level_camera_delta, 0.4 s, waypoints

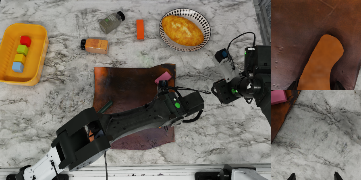R 281 719 285, -18 92 36, 90 1 43, 45. L 104 844 225, -2 97 24, 100 1 3, 47. Camera 863, 1 93 36, 100 -2 0

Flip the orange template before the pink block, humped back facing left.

R499500500500500499501 L502500505501499500456
